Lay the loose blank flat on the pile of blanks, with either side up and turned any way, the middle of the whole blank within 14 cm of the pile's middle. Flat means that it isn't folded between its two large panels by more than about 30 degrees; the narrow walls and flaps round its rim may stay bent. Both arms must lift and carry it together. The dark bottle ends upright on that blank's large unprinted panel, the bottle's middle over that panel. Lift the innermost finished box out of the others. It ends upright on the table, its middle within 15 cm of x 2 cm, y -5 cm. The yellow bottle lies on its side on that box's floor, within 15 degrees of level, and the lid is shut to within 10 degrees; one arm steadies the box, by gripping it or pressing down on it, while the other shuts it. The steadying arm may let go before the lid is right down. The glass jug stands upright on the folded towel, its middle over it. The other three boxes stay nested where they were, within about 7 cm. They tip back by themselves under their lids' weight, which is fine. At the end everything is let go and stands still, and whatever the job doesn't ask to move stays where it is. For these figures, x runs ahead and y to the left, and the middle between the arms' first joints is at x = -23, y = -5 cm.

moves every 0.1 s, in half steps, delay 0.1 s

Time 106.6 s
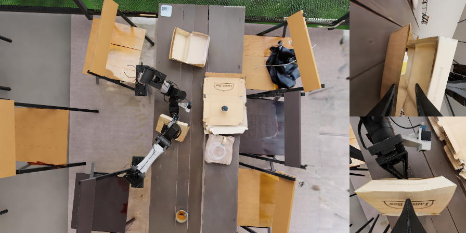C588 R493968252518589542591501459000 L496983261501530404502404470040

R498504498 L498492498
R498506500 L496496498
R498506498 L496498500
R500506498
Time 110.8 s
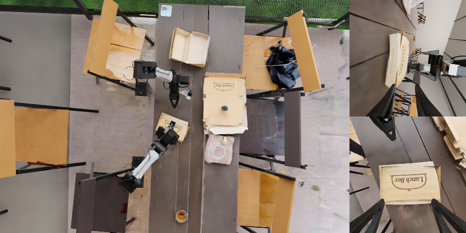C588 R488969243519589540591499458094 L496974280501527404499404473040

R494458484
R494462488
R494464488
R494464490
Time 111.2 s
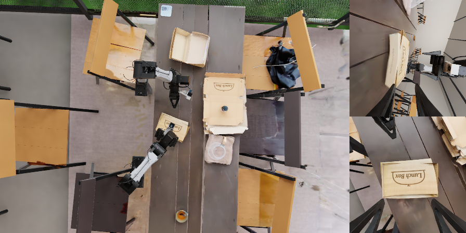C588 R487966240519590540591499458094 L496974280501527404499404473040

R494462490
R496466494
R498470496
R500476500
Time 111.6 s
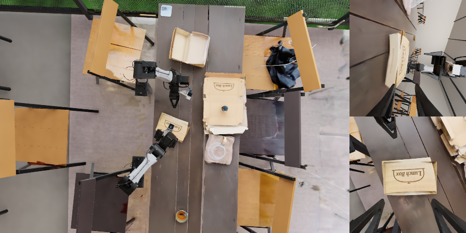C588 R486964239519590539591499458094 L496974280501527404499404473040

R500476500
R500476502
R500476502
R502480502
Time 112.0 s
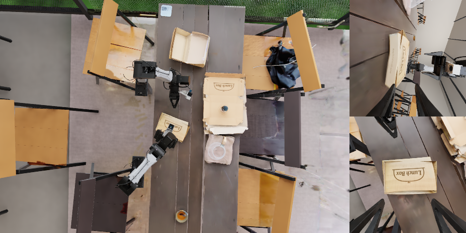C588 R486963238519590540591500458094 L496974280501527404499404473040

R500486502
hold
hold
hold
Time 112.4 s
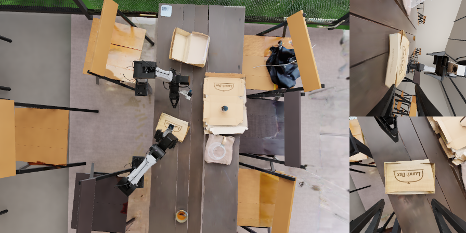C588 R486960239519589541591500459094 L496974280501527404499404473040

hold
hold
hold
hold
